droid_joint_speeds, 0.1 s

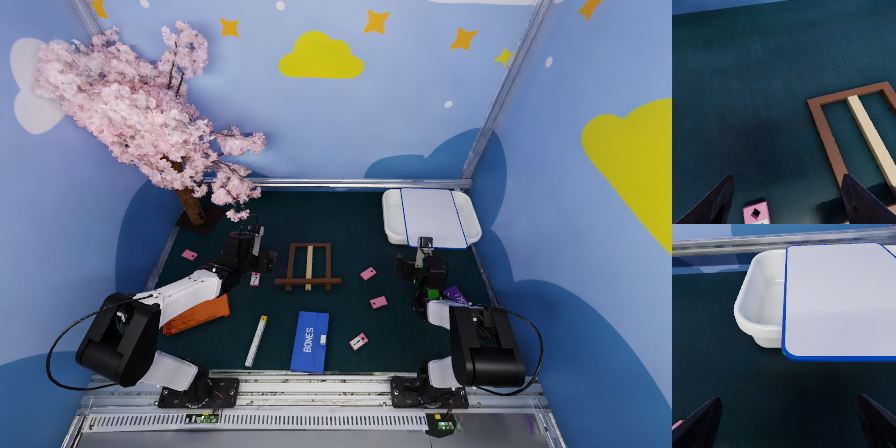R joints -1 82 21 37 -1 2, 376 -315 93, 91 -1 -42, -3 -100 -5, 96. L joints -20 85 43 0 -3 -5, 382 179 103, 73 -20 -66, -25 -97 2, 77. Camera -135 -51 894, 63 -1 -78, 0 -100 1

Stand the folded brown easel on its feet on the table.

[0.00, 0.00, 0.00, 0.00, 0.00, 0.00, 0.00, -0.29, 0.80, 1.31, -1.53, -0.05, -0.36, 0.39]
